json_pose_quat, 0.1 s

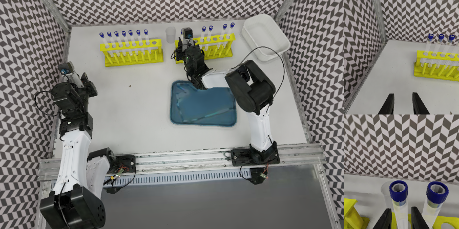R 528 -29 130, 97 18 -14, 18 -98 -1, 26. L 322 377 198, 92 18 -34, 19 -98 0, 25. Camera -46 52 836, 30 -2 -95, -6 -100 0
{"right": {"position": [0.528, -0.029, 0.130], "rotation": [0.061, -0.751, -0.065, -0.654], "gripper": 0.026}, "left": {"position": [0.322, 0.377, 0.198], "rotation": [0.053, -0.814, -0.079, -0.573], "gripper": 0.025}}

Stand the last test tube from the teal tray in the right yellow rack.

{"right": {"position": [0.510, -0.032, 0.151], "rotation": [0.064, -0.745, -0.060, -0.662], "gripper": 0.025}, "left": {"position": [0.323, 0.377, 0.198], "rotation": [0.053, -0.814, -0.079, -0.574]}}
